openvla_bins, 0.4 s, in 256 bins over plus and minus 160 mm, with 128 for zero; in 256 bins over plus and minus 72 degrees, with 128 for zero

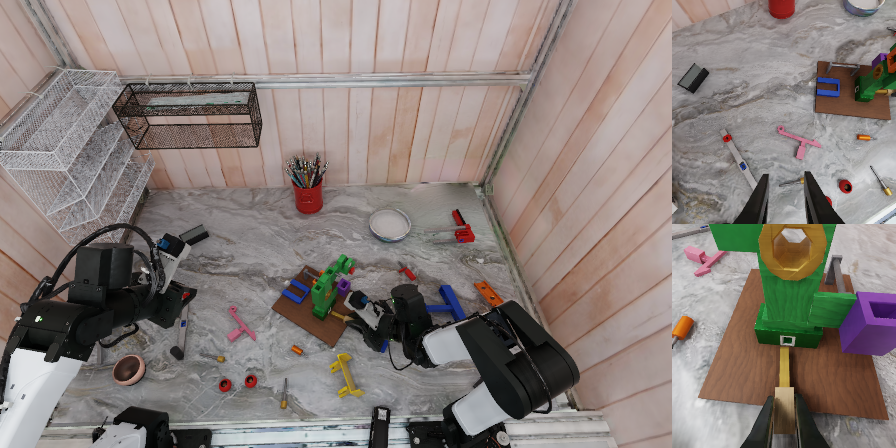R 39 236 876, -76 4 65, 44 -70 56, 14. L -292 130 692, 30 0 95, 90 34 -28, 24. Camera 858, -1 -63 -77

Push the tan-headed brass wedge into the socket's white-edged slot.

128 128 128 128 128 128 0 128 128 127 129 128 128 56
